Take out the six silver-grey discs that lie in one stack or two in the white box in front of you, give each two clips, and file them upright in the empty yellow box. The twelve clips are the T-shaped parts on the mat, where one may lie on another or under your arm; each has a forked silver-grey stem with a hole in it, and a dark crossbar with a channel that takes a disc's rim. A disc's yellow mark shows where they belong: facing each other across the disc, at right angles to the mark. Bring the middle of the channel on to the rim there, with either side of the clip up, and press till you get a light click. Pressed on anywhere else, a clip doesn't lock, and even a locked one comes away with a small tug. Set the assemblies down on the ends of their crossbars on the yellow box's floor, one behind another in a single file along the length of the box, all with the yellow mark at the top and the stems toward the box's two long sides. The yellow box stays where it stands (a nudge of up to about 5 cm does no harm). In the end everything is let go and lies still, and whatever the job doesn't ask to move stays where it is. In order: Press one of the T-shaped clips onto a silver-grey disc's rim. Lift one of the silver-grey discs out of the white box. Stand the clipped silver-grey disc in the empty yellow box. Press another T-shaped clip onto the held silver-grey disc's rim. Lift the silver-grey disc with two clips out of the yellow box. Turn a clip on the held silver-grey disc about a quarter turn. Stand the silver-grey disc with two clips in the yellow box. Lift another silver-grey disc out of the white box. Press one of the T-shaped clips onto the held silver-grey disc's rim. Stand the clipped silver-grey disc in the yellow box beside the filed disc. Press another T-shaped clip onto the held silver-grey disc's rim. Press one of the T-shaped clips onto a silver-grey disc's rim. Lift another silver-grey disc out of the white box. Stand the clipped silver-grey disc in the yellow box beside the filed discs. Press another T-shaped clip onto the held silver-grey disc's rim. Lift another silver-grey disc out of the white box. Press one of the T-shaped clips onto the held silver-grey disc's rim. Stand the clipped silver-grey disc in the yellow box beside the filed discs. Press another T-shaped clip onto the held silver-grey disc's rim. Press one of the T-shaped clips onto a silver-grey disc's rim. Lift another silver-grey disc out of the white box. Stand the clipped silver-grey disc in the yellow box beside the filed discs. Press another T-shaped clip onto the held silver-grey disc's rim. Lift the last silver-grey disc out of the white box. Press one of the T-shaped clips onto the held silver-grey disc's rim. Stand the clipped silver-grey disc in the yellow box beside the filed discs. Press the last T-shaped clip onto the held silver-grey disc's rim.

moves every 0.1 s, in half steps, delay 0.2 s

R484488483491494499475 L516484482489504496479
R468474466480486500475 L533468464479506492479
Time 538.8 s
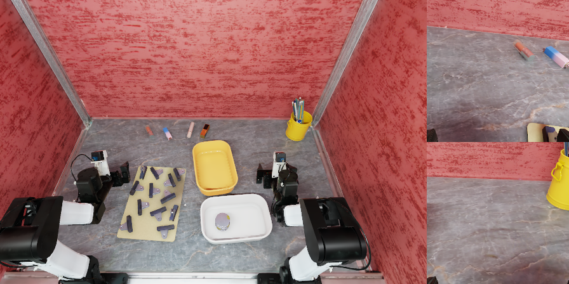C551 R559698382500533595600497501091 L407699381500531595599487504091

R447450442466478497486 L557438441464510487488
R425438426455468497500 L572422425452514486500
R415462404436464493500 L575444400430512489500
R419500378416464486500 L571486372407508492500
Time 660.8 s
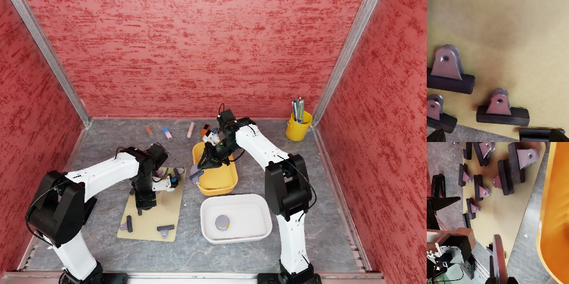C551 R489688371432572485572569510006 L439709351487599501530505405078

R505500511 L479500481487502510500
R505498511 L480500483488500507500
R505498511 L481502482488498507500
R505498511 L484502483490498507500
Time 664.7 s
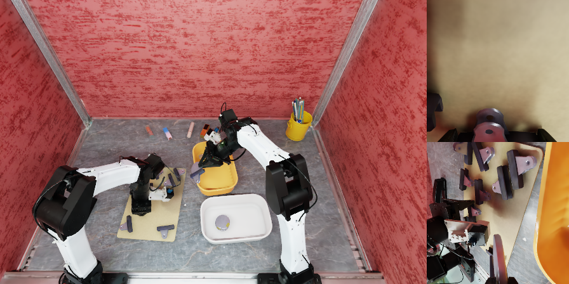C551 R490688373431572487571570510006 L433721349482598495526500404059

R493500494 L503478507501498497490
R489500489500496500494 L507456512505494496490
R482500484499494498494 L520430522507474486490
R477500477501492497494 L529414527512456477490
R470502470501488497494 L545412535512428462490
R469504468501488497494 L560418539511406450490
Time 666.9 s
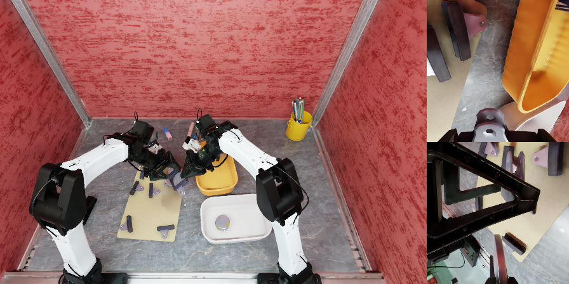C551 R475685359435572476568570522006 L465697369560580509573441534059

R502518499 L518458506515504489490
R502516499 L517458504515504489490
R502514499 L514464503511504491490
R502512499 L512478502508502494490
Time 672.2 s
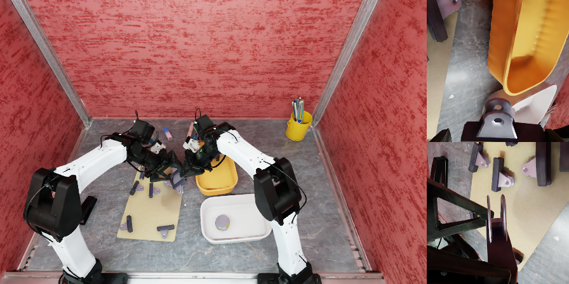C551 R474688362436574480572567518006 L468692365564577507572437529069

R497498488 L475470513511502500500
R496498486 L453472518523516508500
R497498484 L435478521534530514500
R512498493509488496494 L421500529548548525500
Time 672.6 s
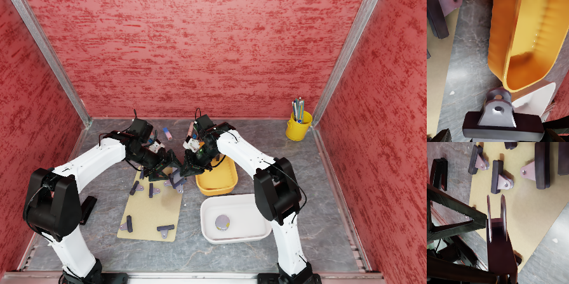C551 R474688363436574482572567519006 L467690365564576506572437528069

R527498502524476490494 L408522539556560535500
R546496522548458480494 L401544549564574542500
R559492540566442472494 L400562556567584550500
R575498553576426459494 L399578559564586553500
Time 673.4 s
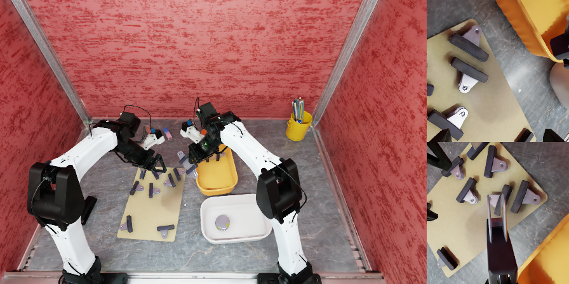C551 R483683375452588504562531572006 L450693372552585502574456450069

R593534545540404422494 L399570554540592548500
R578528545532410428494 L398568552536596548500
R567528545524416433494 L398566550532596545500
R552540534512436447494 L401562549526588541500
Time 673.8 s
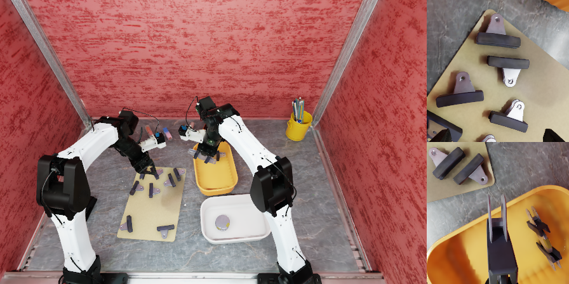C551 R494686385478596519528488595006 L441699379541591501548479414069

R541552526503452457494 L405560547520580537500
R532554508493472468494 L416552538514560533500
R519548505491482480494 L428544531510544528500
R514536496490490487494 L439536520506524524500
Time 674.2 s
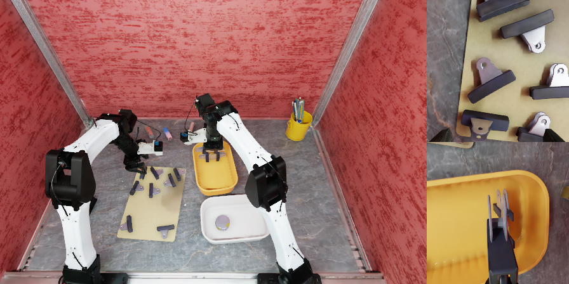C551 R500688393492596527495472596006 L434705386530595498509495400069

R512530488489494489494 L448530516504512520500
R510526487490498491494 L452528514502504519500
R510526487488498492494 L452528514501498517500
R509526485488498492494 L452528516501496517500
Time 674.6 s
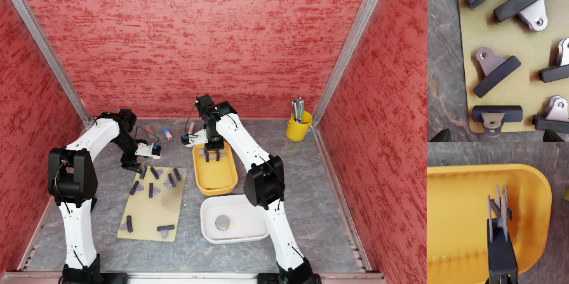C551 R501690395494596528489472595006 L432706387527596497493499400069

R509526485488498492494 L454530513501496517500
R509526485488500492494 L458526514501496517500
R508518488491500495494 L471516513503498512500
R505508491 L484508509503498507500
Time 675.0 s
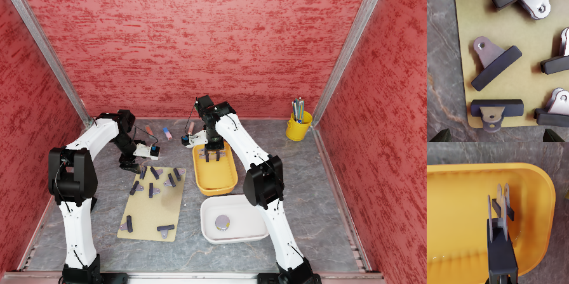C551 R501692395495597526488474596006 L429708388524597496493497400069

R502498495 L494502507
R503498497
R503498497
hold
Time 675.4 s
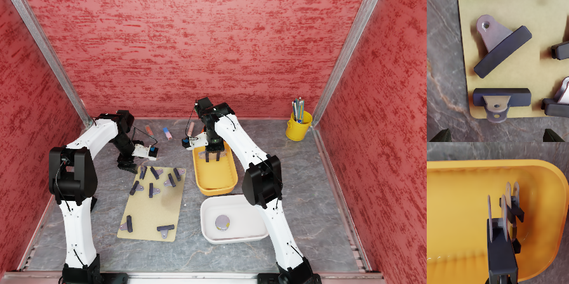C551 R502693394497597523487477596006 L426710389519598497494499400069

R501496497
R500492500 L503500497
R500490500 L503500497
R500490500
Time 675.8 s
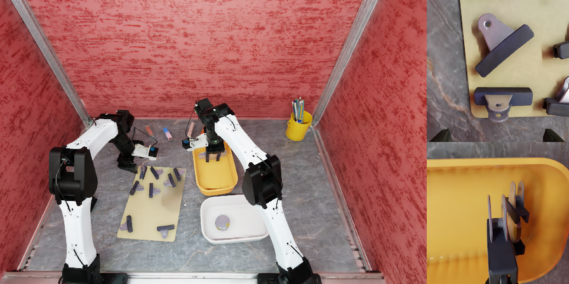C551 R502694393498598522487478597006 L426710389519598498494499400069

R498490501
R497486503
R497486503 L503500497
R497486503 L503500497
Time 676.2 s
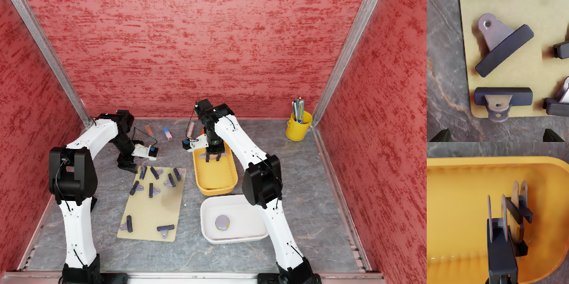C551 R502695393498598521487479597006 L426710389519598498494499400069

R497486503
R499490503
R499496503
hold
hold
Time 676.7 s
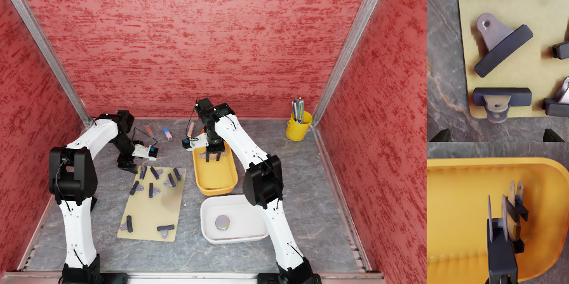C551 R502694393497597522487477597006 L426710389519598497494498400069

R498514505498500501494
R497530508496500500494
R496558511491500499494
R495586513486500497494
R494604511483500496494
R492616508479500496494
R494604501480498498494
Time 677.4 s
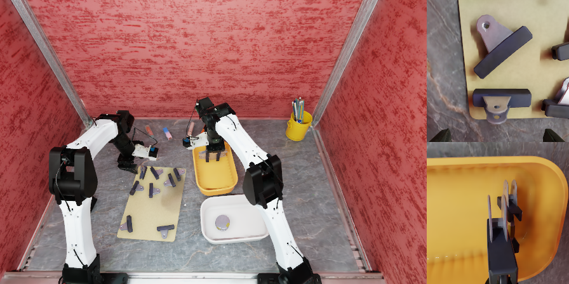C551 R502695395497597523488477596006 L426710389520598497494498400069

R495586498482498499494
R495566498487498499494
R494560496487498499494
R495558493487498499494
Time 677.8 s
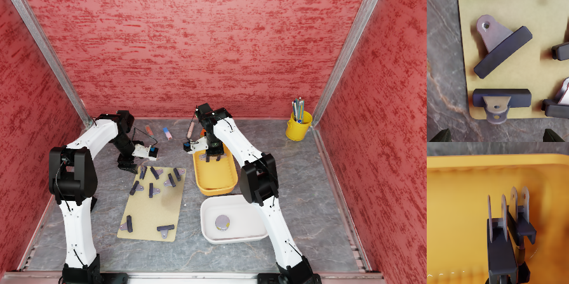C551 R502704396498598519488481597006 L426710389520598497494498400069

R494556492487498499494
R496554491487498499494
R498554490487498499494
R498554490487500499494
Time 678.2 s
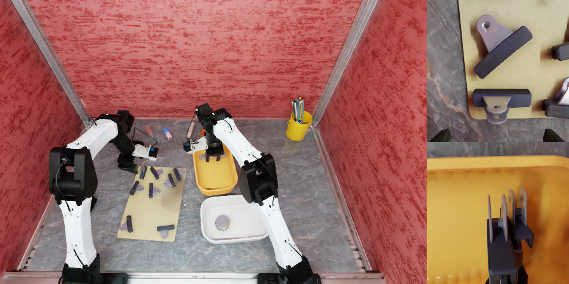C551 R502705397498598519488481597006 L426710389520598497494498400069

R498554490486500497494
R500550489488500497494
R500538489490500498494
R499512494
R500498496
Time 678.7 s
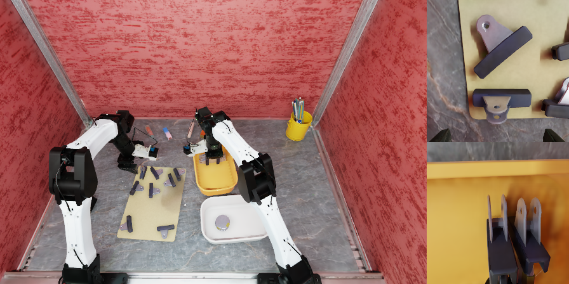C551 R501711397499599515487485598006 L426710389520598497494498400069

R500498496
R500498496
R500498496
hold
hold
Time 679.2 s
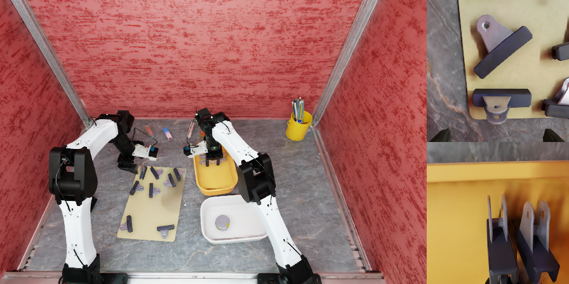C551 R501712396499599514487486598006 L426710389520598497494498400069

hold
R499498498500500500514
R499498498500500500512
R499498498500500500510
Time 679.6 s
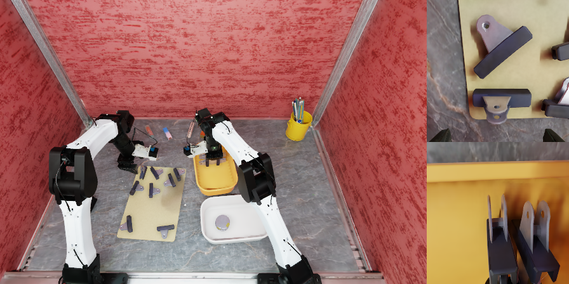C551 R501712396499599514487486598007 L426710389520598497494498400069

R499492503
R498490505
R500490504
R500490504
R500490504
R501474506505500502500
R501460506508500503500
R501442502511500504500
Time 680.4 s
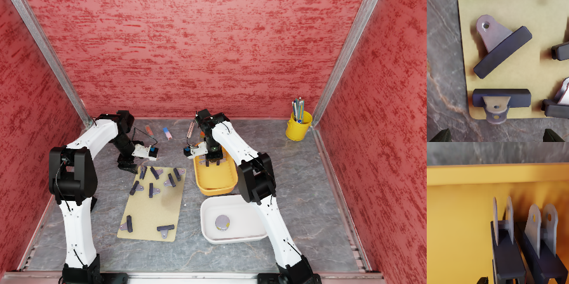C551 R501712396498599513487487598017 L426710389520598497494498400069

R502422499513500505500
R502402499516500506500
R505398496517500508500
R507416482513514510500
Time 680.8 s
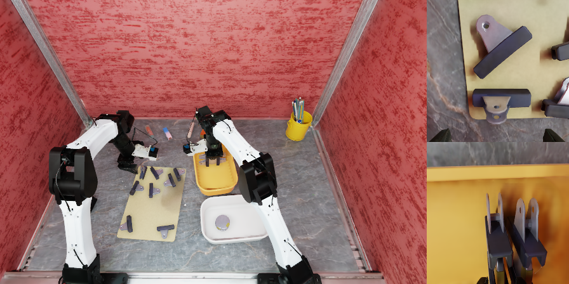C551 R501706396496599517488483598017 L426710389520598497494498400069

R509436466508526509500
R511470430497562514540
R511496408492592521540
R505508391487618525529
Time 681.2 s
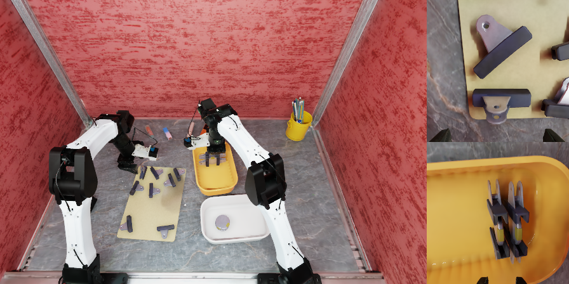C551 R503694392494598521496479598027 L426710389520598497494498400069

R498506390489634526509
R497498397493644525505
R503498394492648523500
R507502390493648518500
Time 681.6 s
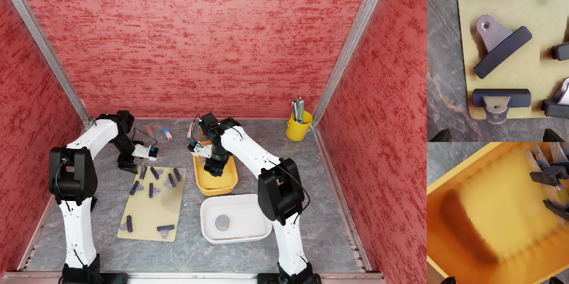C551 R505696373497599514547489587065 L426710389520598497494498400069

R510508387492646517500
R512518386494646511500
R514528385495644509500
R513536394498636505500
